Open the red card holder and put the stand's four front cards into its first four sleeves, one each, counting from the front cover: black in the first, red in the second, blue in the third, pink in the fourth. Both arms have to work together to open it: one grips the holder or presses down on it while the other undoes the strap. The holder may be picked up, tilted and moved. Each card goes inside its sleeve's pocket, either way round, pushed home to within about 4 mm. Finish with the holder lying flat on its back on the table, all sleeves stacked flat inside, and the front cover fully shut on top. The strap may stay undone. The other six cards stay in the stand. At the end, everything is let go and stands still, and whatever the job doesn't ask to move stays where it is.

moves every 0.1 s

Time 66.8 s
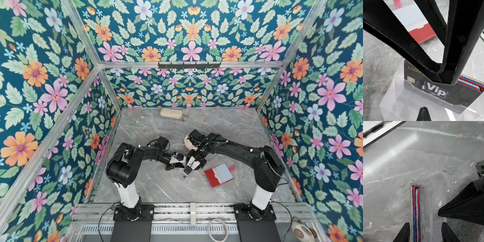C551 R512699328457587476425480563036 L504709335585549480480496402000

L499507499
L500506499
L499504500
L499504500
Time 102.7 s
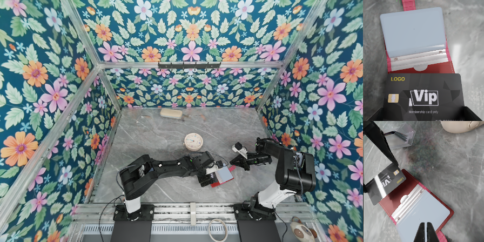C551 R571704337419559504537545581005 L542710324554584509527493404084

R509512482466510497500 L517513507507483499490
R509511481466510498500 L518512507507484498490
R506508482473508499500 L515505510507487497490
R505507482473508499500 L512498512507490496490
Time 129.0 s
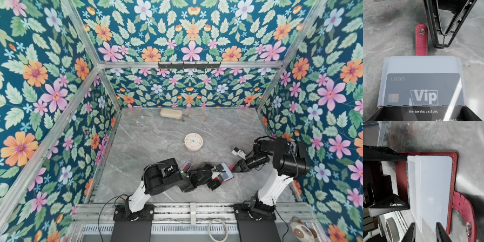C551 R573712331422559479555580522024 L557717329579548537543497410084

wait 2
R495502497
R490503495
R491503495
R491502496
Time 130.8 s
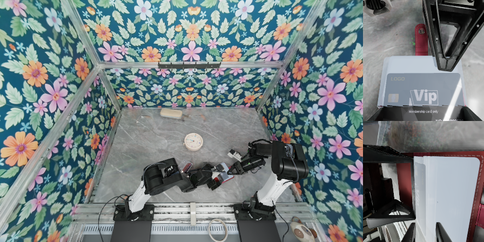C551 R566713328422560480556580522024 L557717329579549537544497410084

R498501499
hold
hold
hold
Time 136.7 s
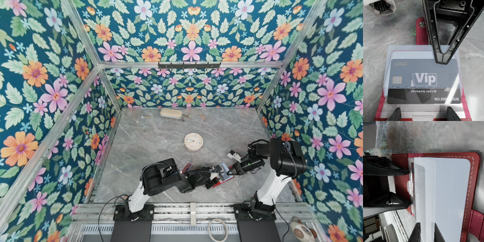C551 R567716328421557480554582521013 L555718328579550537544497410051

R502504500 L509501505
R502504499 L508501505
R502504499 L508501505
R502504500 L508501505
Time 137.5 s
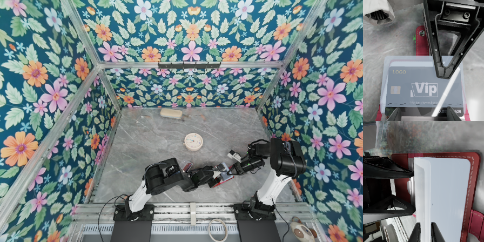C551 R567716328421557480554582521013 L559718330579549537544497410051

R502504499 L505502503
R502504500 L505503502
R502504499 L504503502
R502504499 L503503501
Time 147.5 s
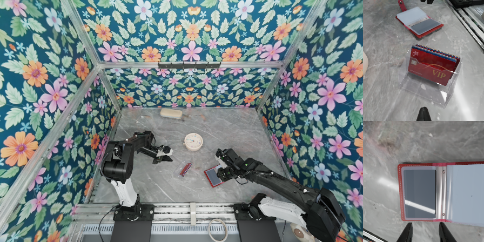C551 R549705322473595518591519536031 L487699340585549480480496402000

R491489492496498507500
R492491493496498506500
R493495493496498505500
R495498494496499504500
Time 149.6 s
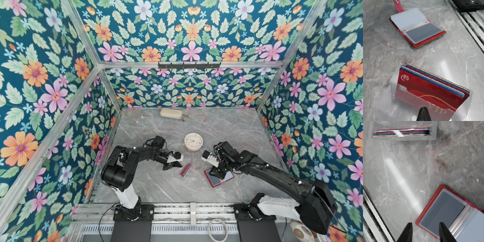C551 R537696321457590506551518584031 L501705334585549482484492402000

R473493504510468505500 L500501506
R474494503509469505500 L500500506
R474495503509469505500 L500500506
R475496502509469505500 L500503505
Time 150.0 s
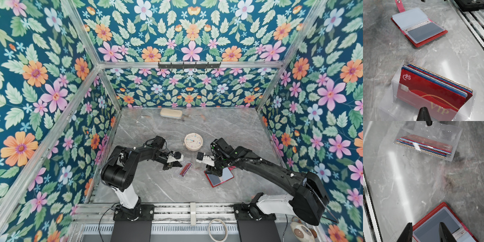C551 R531695323454589501525512596031 L501705335586549484485494401000

R476497501509469505500 L500507504
R477498501509469504505 L500511502
R477499500509470504505 L500515501
R478500500508470504500 L499515501
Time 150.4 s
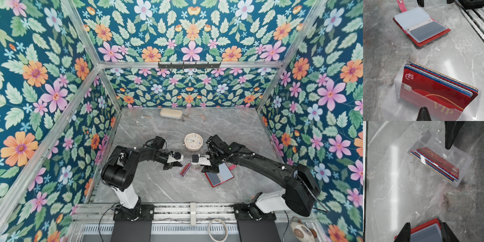C551 R526695324452587496498504600035 L501707336586549485485497401000

R479501498507470504500 L499515501
R480503498507470503500 L499514500
R480504496506470503500 L499513500
R481505495506469502500 L499512499
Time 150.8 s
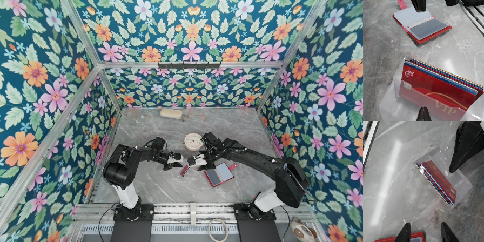C551 R521695326451587490472495596035 L501709336586549485485497401000

R482506495506470502500 L499510500
R482506494506470502500 L499508499
R483506493505470502500 L499508499
R484506493504471501500 L499508499497500501500
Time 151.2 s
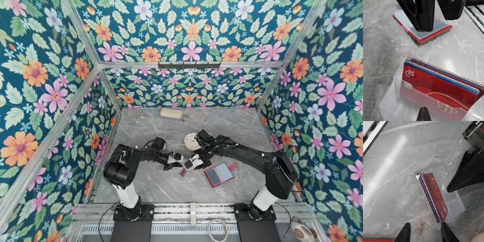C551 R516696328453587485447486584035 L501709336586549486485497401000

R487507493503474501500 L499508499497500501500
R491507492502478500500 L499507499
R496507490500484500500 L499505500
R496507490499486499500 L499505500
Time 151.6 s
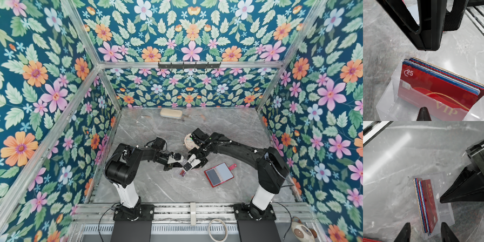C551 R513697330454587481433480571035 L501710336587548485485496401000

R495507491499486499500 L498505500
R492507492499485499500 L498505500
R493507492500485499500 L498504500
R496507490498488499500 L498504499499500503500
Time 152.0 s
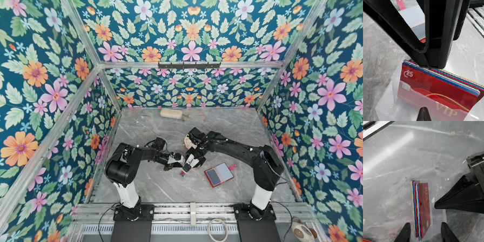C551 R510697331456587479425477562035 L501710336587547484484495401000

R500507490497492499500 L498504499499500503500
R501507490496495498500 L498504500
R502507490496497498500 L498504500
R501507491495498498500 L498504500
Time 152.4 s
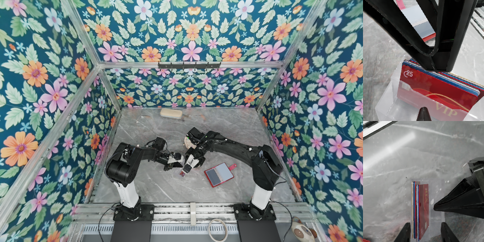C551 R510697330456587478423476559035 L501710336587547483484495401000

R501507491495498498500 L498504499
R501506492496498498500 L498503499
R501504494497499498500 L498503500
R501501497 L498503500
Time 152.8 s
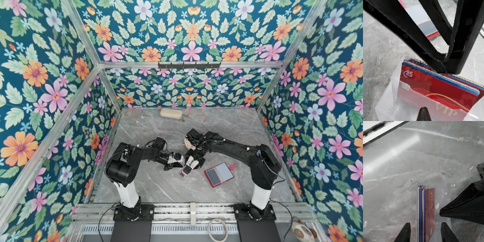C551 R511699328459587474421480558035 L501710336587547483484495401000

L499503500
L499503500
L499503500
L499503500
L499503500
L499503500
L498503500
R500506501500500503500 L498503500
R500512500500499506500 L498503500
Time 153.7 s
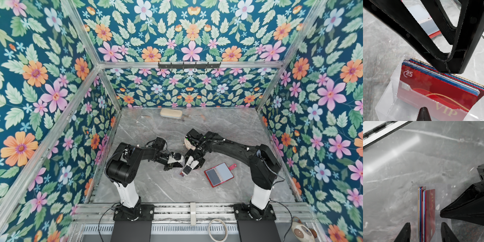C551 R510699328458587473421480558035 L501710336587547483484495401000

R501518500500498509500 L499503500
R502522498500498511500 L499503500
R500517502501499509500 L499503500
R497512503502499508500 L499503500
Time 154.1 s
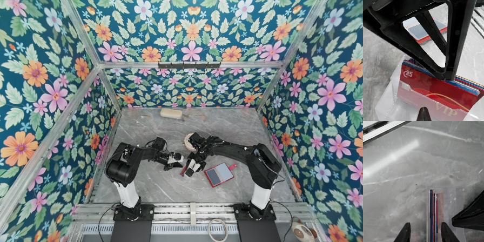C551 R512706327453584471422476558035 L501710336587547483484495401000

R494508504503499506500 L499503500
R497512502502499504500 L498503500
R499516501 L498503500
R501517500 L499503500
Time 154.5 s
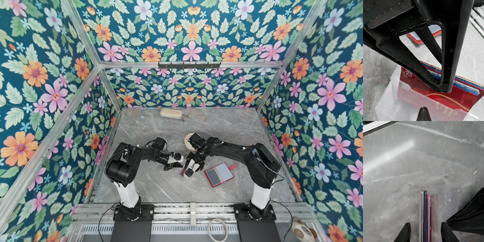C551 R510708328450582472422472556035 L501710336587547483484495401000

R501515500 L499503500
R504510498 L499503500
R506507496 L498503500
R507504495 L499503500
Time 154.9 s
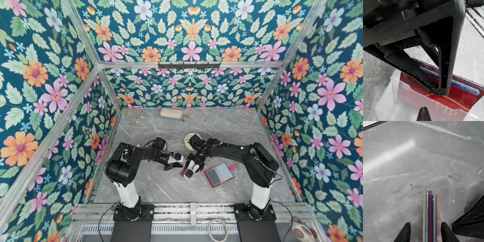C551 R510711328451582472422473556035 L501710336587547483484495401000

R507501496 L499503500
R506497497 L499503500
R507497496 L498503500
R507496496 L498503500
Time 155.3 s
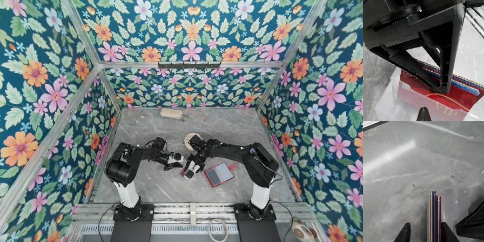C551 R511712327450582472422472556035 L501710336587547483484495401000

R507496497 L499503500
R507496497 L499503500
R507497497 L499503500
R507497497 L498503500
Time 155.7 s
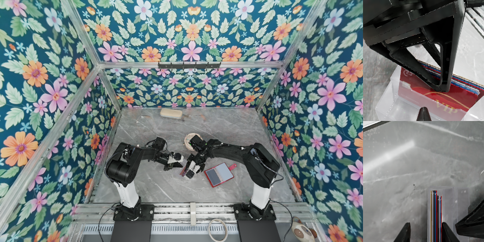C551 R511711327450582472422471556035 L501710336587547483484495401000

R506497497 L499503500
R504499498 L499503500
R502500498 L499503500
R502501498 L498503500
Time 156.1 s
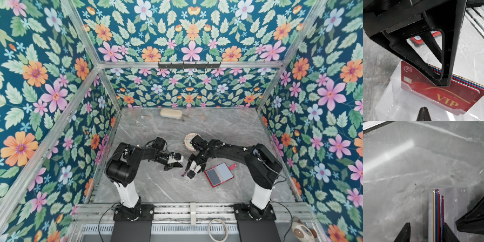C551 R512710327449582473423471556035 L501710336587547483484495401000

R501501498 L498503500
L499503500
L499503500
L499503500
R501500499 L498503500
R502499499 L498503500
R503497498 L499503500
R503496498 L499503500
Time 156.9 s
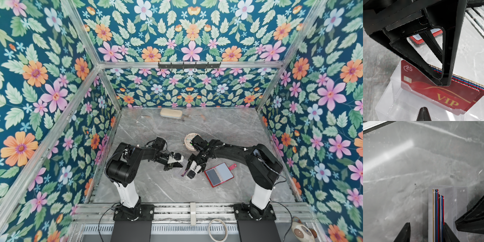C551 R512710327449582473423470556035 L501710336587547483484495401000

R503496497 L499503500
R503497498 L499503500
R503497498499500499496 L499503500
R503497498 L498503500
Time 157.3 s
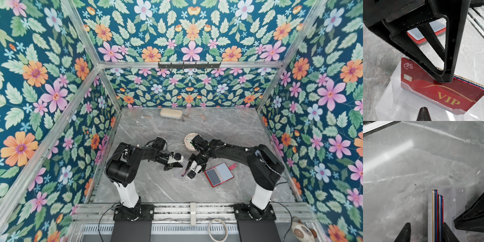C551 R512709327448581473423469556034 L501710336587547483484495401000

R504496497 L498503500
R505496497 L498503500
R505496497 L499503500
R505496496 L499503500
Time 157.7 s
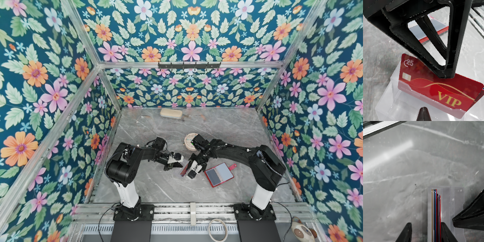C551 R513708326449581473423470556032 L501710336587547483484495401000

R504496497 L499503500
R503496498 L499503500
R502497499499500499495 L499503500
R502496499499500499495 L499503500
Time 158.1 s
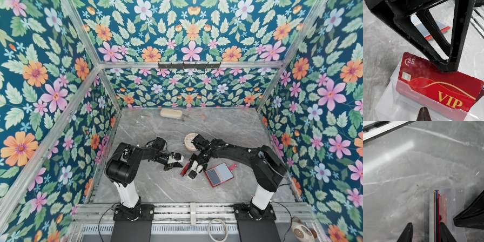C551 R513707326449581473423470556029 L501710336587547483484495401000

R502497499 L498503500
R502498499 L498503500
R502499499 L499503500
L499503500
L499503500
L498503500
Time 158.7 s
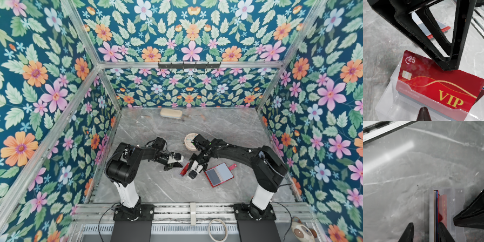C551 R513706325449581473423470556028 L501710336587547483484495401000

L499503500
L499503500
L499503500
L498503500
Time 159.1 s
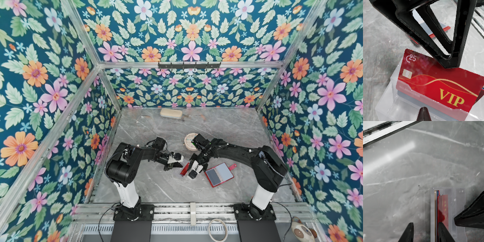C551 R514706325449582472423471556028 L502710336587547483484495401000

L498503500
L499503500
L499503500
R498501503 L499503500
R496501504 L498503500
R495502505501500500505 L499503500
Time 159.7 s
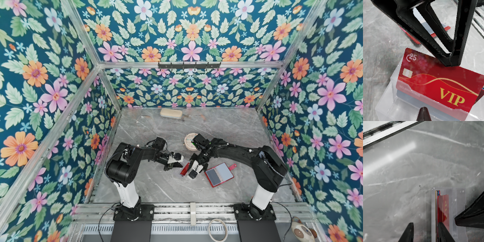C551 R514705325450582471422473557029 L502710336587547483484495401000

R492503507501500501505 L499503500
R490506509502500501506 L499503500
R487507511503500502500 L498503500
R486507512503500503505 L498503500
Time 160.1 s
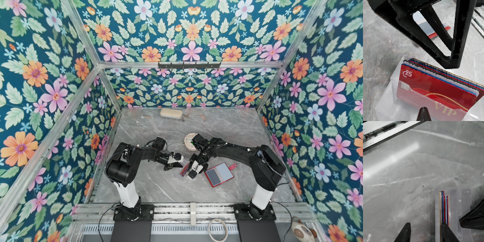C551 R515707324452582469422476557035 L502710336587547483484495401000

R485507513504501503500 L499503500
R485508513504501504500 L499503500
R485508513505501504500 L499503500
R486509514505501504500 L498503500
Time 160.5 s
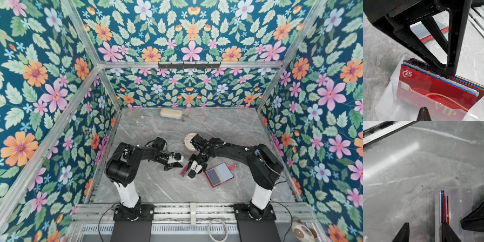C551 R514708325452582469422476557038 L502710336587547483484495401000

R487511513504501504500 L499503500
R487514513504501503500 L499503500
R488517512504501502500 L499503500
R490517510503501501500 L498503500
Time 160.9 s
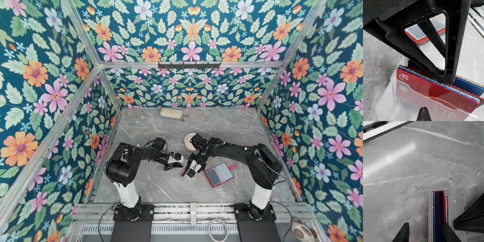C551 R512708327449581470423472557038 L502710336587547483484495401000

R493518509503501500500 L498503500
R496518507 L499503500
R498518506502501498500 L499503500
R499518505501501497500 L499503500
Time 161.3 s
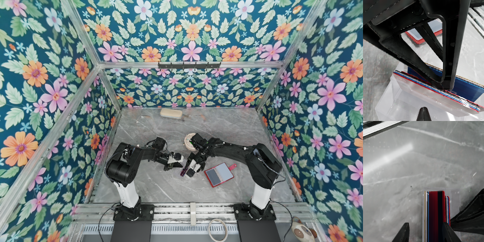C551 R510708327448580471423470556038 L502710336587547483484495401000

R499518505501501497500 L499503500
R499517505502501497500 L499503500
R500517505502501496500 L499503500
R500517505502501496500 L499503500
R500517505502501496500 L499503500
R500517505502501496500 L498503500
R500517505502501496500 L498503500
R500517505502501496500 L499503500
R500517505503501497500 L499503500
R501514504503501497500 L499503500
R502512503503501496500 L499503500
R503509503503501496500 L499503500
R504506502503501496500 L499503500
R505505501503501496500 L499503500
R506504501503501497500 L499503500
R506502501503501497500 L499503500
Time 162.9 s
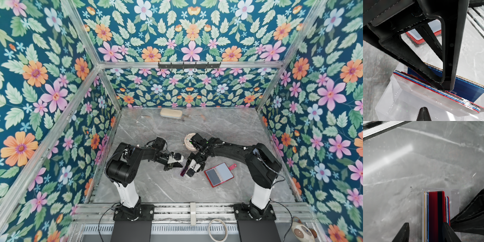C551 R510708327447580470423471557038 L501710336587547483484495401000

R507501500503501497500 L498503500
R506498501503501497500 L498503500
R504493501503501499500 L498503500
R499486504504501501500 L499503500
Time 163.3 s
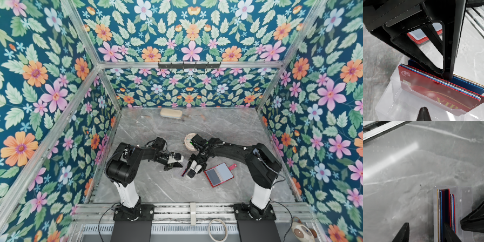C551 R513709326452582469422476558038 L501710336587547483484495401000

R496481505504501503500 L499503500
R495481506505500504500 L499503500
R493482507505500504500 L499503500
R493484507505500504500 L499503500
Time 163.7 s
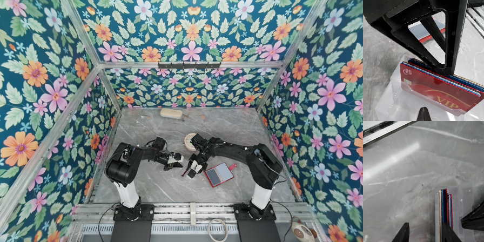C551 R514708325453583469422477558038 L501710336587547483484495401000

R492485508505500505500 L499503500
R492486508506500505500 L499503500
R491486508506500505500 L499503500
R492487508505500505500 L499503500
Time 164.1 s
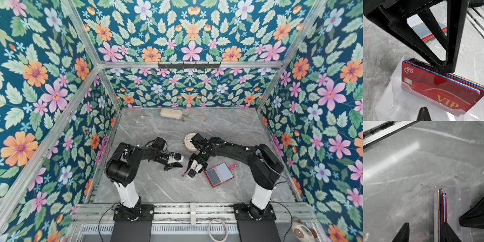C551 R514706326452583470422476558038 L501710336587547483484495401000

R493491506504500504500 L499503500
R495496503502500503500 L499503500
R498500501 L499503500
L499503500
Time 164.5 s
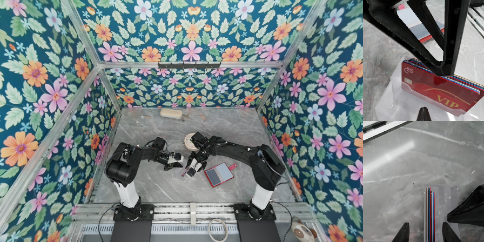C551 R512704327450582472423472557038 L501710336587547483484495401000

L499503500
L498503500
R501501498 L498503500
R501501498 L499503500
R501501498 L499503500
R501501498 L499503500
R501501498 L499503500
R501501498 L499503500
R500502499 L499503500
R498504500 L499503500
R497505501 L499503500
R497506501 L498503500
R496509501 L498503500
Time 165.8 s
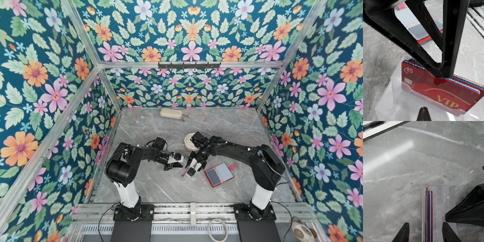C551 R512704328449582473423470556038 L501710336587547483484495401000

R496513501 L499503500
R497516501 L499503500
R498519500 L499503500
R499522499498500498500 L499503500
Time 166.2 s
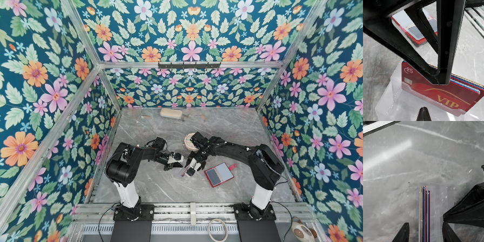C551 R511706329448581474423469556038 L502710336587547483484495401000

R498522499498500498500 L499503500
R498521499 L499503500
R498520499 L499503500
R499518499 L499503500
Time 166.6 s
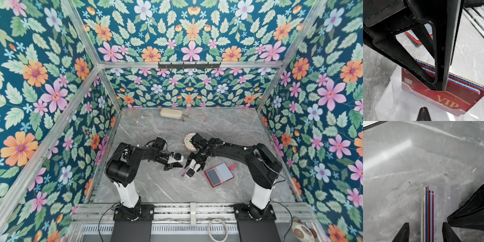C551 R511709329448581474423469556038 L502710336587547483484495401000

R500516498498500498500 L499503500
R502514497498500498500 L498503500
R503512496498500498500 L498503500
R504511495498500498500 L499503500
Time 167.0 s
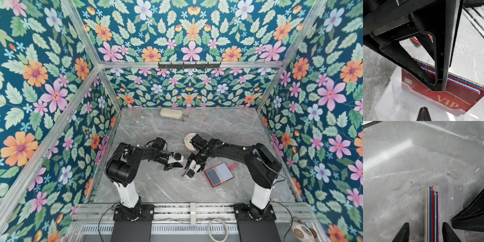C551 R511710328448582474423469556038 L502710336587547483484495401000

R504509496498500498500 L499503500
R504507496 L499503500
R502505498 L499503500
R502505498 L499503500
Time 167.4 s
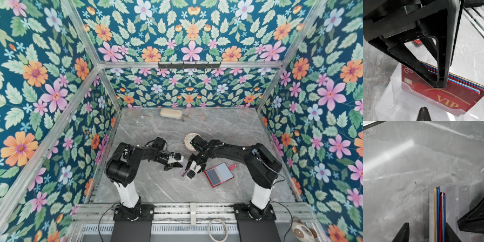C551 R512712327449582473423471557038 L502710336587547483484495401000

R501504499 L499503500
R501504499 L499503500
R501503499 L499503500
R501504499 L499503500
R501503499 L498503500
R501503499 L498503500
R501503499 L499503500
R501503499 L499503500
R501503499 L499503500
R501503499 L499503500
R501503499 L499503500
R502500499 L499503500
R503497498 L499503500
R503494497499500499495 L499503500
R504492497499500499495 L499503500
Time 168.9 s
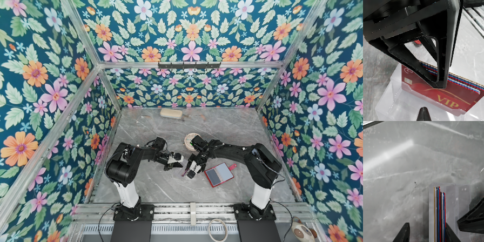C551 R512712328449582473423470556035 L502710336587547483484495401000

R504489497499500499495 L498503500
R505487496 L498503500
R506484496 L499503500
R507483495 L499503500
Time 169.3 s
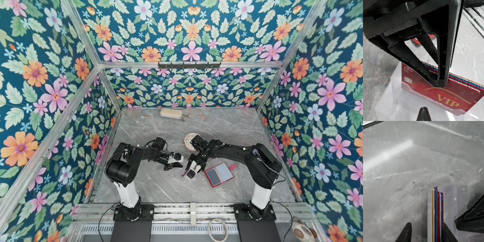C551 R512711328448581474423469556033 L502710336587547483483495401000

R507483495499500499495 L499503500
R507484495499500499495 L499503500
R507486495 L499503500
R507488495 L499503500
